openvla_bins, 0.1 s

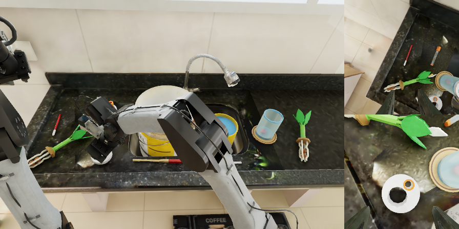R -246 117 754, -48 43 76, 46 -62 64, 88. L -465 -104 642, -26 30 92, 88 -31 35, 34. Camera 702, 4 -70 -71

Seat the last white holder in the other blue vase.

128 127 128 128 128 128 246 128 128 128 128 128 128 94
